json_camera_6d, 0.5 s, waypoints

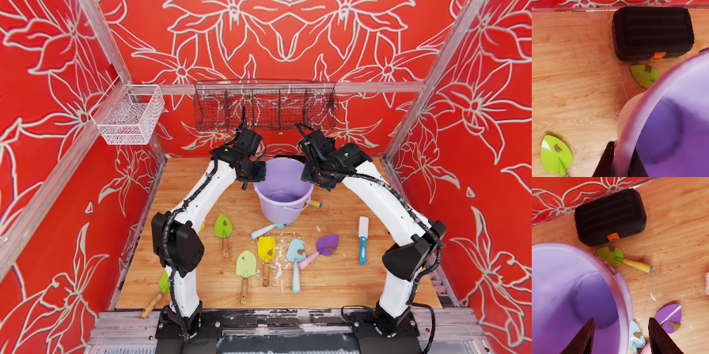R 162 1 784, 1 13 99, 95 31 -5, 50. L -31 -6 853, 24 18 95, 97 3 -25, 13. Camera 894, 0 -64 -77
{"right": {"position": [0.162, 0.001, 0.784], "rotation": [0.317, -0.941, 0.120, 0.948, 0.313, -0.053], "gripper": 0.050}, "left": {"position": [-0.031, -0.006, 0.853], "rotation": [0.078, -0.983, 0.165, 0.967, 0.035, -0.252], "gripper": 0.013}}

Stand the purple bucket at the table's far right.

{"right": {"position": [0.159, 0.027, 0.825], "rotation": [0.316, -0.941, 0.120, 0.949, 0.312, -0.054], "gripper": 0.050}, "left": {"position": [-0.032, -0.003, 0.855], "rotation": [0.080, -0.982, 0.170, 0.969, 0.036, -0.245], "gripper": 0.000}}
